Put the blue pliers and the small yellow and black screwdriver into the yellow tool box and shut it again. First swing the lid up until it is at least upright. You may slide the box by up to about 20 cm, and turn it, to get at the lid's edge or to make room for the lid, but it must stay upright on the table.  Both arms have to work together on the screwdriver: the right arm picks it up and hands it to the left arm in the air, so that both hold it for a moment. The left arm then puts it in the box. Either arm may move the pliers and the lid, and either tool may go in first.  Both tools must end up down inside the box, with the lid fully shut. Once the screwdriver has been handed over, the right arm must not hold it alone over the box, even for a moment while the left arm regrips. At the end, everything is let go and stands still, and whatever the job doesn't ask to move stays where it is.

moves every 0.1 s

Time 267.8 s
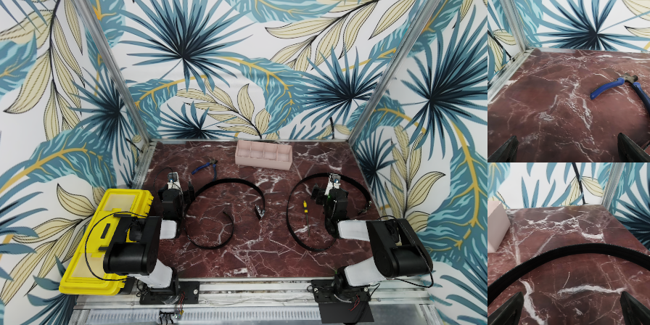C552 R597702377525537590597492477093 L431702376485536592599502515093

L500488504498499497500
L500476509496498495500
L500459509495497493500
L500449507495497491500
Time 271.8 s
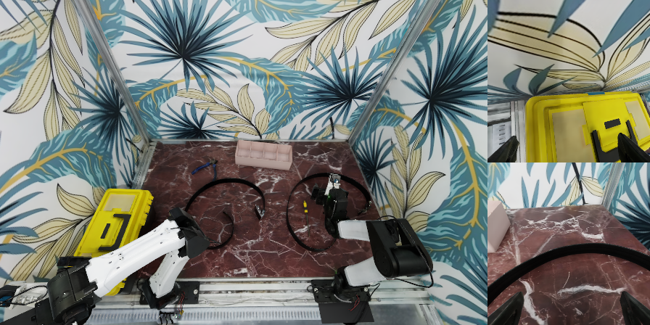C552 R597702377525537590597492477093 L384658276432558545520456588093

L502507474507498507500
L502519484512500502500
L503526493516501498500
L503529504518503495500
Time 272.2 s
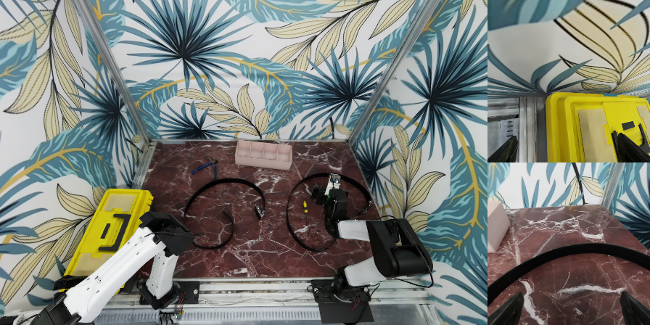C552 R597702377525537590597492477093 L383667268431555548515446583093

L503525509517503494500
L503520511515503495500
L502509510511502498500
L503506510510501498500
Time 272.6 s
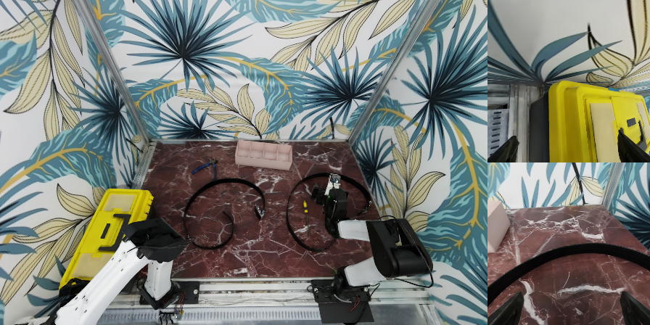C552 R597702377525537590597492477093 L384676268436554555511436576093

L503504510510501498500
L503506511510501498500
L503506510510501498500
L502504510509501498500
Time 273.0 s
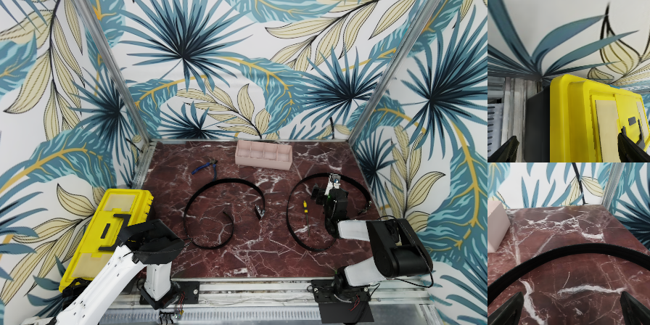C552 R597702377525537590597492477093 L385679269439554558508431572093

L501502510509501499500
L502503510509501499500
L502503510509501499500
L501500508508501500500
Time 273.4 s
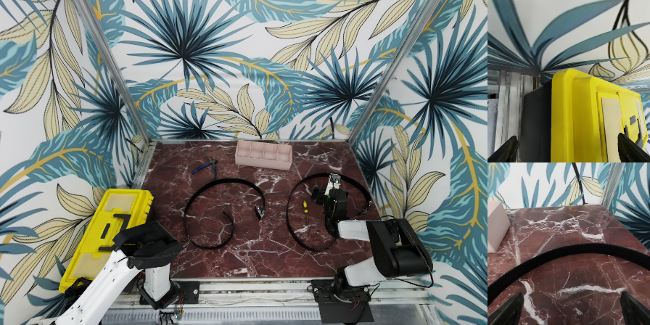C552 R597702377525537590597492477093 L386682270441553561505428569093

L500496507506501501500
L500494507505501502500
L500493507505501502500
L500493507505501502500
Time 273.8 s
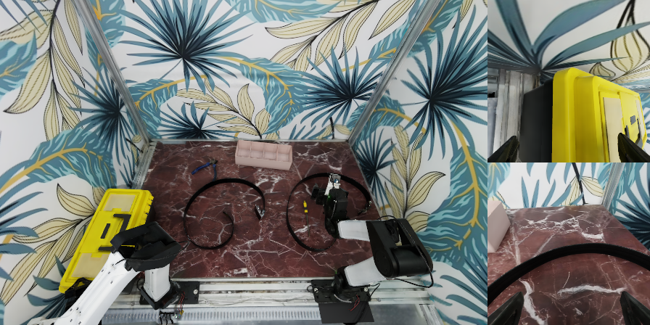C552 R597702377525537590597492477093 L386682270441553561505427568093

L500493507505501502500
L500494506504500502500
L501496505503500501500
L501497503
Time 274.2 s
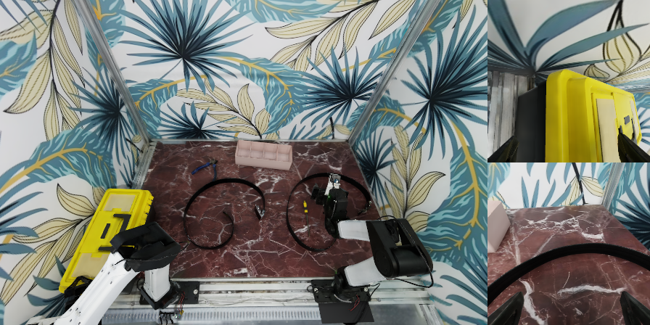C552 R597702377525537590597492477093 L385681271441550563507425566093

L501499502
hold
hold
hold
L504505507500498500500
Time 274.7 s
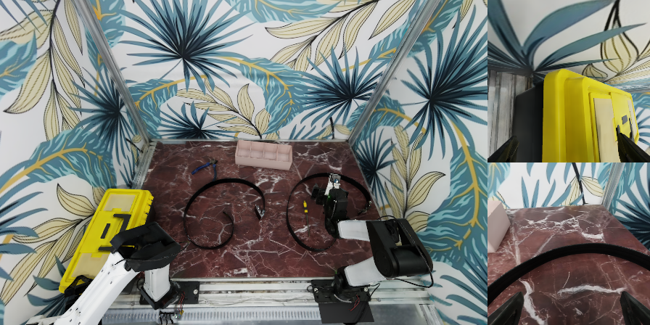C552 R597702377525537590597492477093 L386681272441549564507424565093

L508510514500495500500
L508509519499495500500
L503505518499495500500
L500501520500500501500
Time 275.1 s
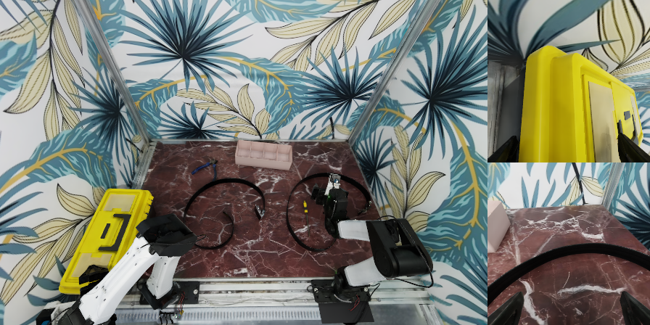C552 R597702377525537590597492477093 L389684280440550562507426567093

L500501523502503501500
L504500530504508501500
L507500536506511501500
L509499539507514502500
